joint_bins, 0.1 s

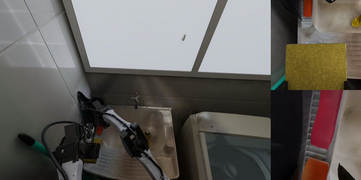R joints 46 152 135 -52 0 41, 409 251 276, 25 27 -93, 13 -96 -25, 54. L joints 22 48 53 -72 9 20, 172 224 440, 41 0 -91, 0 -100 0, 71. Camera -75 -8 1119, 70 4 -71, 6 -100 1

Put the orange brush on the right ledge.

128 129 129 128 128 128 139 128 128 128 128 128 128 181
